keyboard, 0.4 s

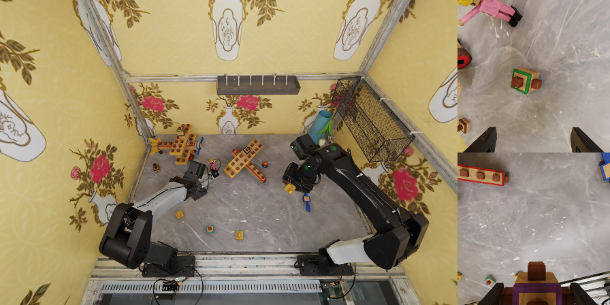R 236 655 387, -18 97 19, 83 25 -50, 53. L -161 785 464, -4 84 54, 48 49 -73, 64. Camera 882, -1 76 65, 100 2 0

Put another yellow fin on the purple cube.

R> x41 L> a24 r1 s16 k6 q2
